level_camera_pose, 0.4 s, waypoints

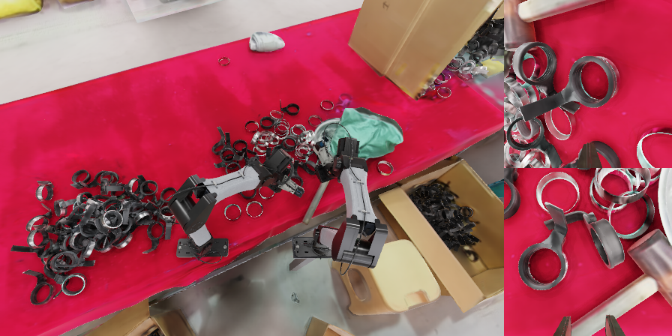R 271 839 445, -19 89 41, 92 1 40, 27. L 133 863 422, 48 82 31, -50 54 -67, 0. Camera 978, 0 88 48, 100 0 0
R568710361481589541592501540027 L533716355548582531450554433000

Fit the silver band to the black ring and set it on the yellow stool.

R560720361482589541592500540026 L531713354556578528434563459000
